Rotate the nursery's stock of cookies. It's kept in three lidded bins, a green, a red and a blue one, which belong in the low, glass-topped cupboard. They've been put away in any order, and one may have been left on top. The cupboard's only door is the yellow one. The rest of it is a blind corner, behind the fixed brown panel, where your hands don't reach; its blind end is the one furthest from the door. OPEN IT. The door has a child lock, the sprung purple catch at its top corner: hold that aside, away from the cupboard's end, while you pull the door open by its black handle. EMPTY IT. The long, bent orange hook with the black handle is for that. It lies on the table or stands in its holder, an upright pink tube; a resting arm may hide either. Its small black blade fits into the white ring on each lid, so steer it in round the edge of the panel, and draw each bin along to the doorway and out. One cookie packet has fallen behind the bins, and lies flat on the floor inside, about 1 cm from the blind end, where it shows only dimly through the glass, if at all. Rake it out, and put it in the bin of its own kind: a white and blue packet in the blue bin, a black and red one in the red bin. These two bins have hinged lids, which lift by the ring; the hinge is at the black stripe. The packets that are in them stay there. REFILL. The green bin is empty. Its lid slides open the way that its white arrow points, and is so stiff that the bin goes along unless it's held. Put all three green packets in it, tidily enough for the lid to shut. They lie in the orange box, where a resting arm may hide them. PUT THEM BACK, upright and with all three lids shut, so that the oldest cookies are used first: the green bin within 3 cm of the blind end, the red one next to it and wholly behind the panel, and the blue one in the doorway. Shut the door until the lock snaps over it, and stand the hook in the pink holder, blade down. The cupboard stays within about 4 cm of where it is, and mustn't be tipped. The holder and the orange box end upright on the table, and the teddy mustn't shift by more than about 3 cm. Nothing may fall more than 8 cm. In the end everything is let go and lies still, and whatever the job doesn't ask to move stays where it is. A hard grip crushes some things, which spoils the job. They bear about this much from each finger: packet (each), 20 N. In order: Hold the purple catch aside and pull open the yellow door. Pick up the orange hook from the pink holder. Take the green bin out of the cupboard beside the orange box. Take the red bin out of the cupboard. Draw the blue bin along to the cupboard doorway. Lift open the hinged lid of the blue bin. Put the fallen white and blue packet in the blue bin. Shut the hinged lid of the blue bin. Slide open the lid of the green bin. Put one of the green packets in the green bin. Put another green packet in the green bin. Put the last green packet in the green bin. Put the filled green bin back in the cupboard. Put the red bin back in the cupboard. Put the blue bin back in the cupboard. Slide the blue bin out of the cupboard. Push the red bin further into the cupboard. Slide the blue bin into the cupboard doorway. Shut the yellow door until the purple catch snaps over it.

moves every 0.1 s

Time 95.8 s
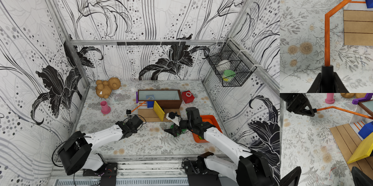C550 R540694344422556528534500594088 L482710348500583556600498504017

L493502489499490504490
L493502489499490504490
L493502490499490504490
L492503490499490504490
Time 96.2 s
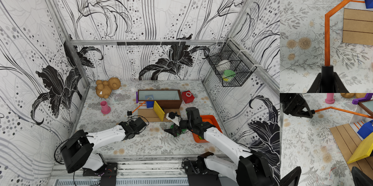C550 R540694344422556528534500594088 L484709346497583555599497510016

L491503490499491505490
L491503489499491505490
L491502489499491505490
L491501490499491505490
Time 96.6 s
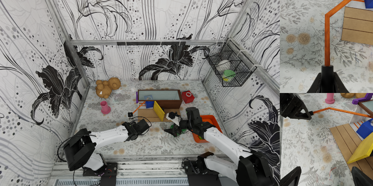C550 R540694344422556528534500594088 L486709344494584555599496516016

L489501492499492505490
L489500493499493505490
L489500493500493505490
L489500493500494506490
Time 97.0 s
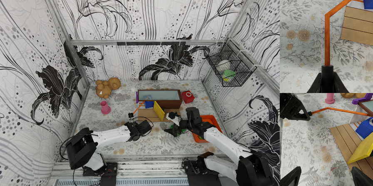C550 R540694344422556528534500594088 L487709342492584554598496521016

L488501495500496506490
L486501496499497506490
L486502497499497506490
L486502497499498506490
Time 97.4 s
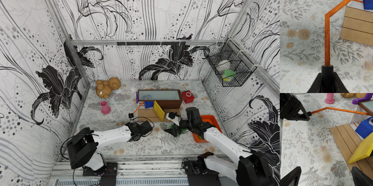C550 R540694344422556528534500594088 L488708342491584554597495523016

L486502497499498506490
L486503497499498506490
L487503497499498506490
L490503497499499504490
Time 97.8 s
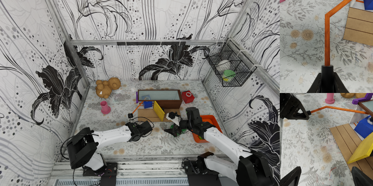C550 R540694344422556528534500594088 L486708341488583554597498524016

L493503497499500503490
L496503498
L498502499
L498502499
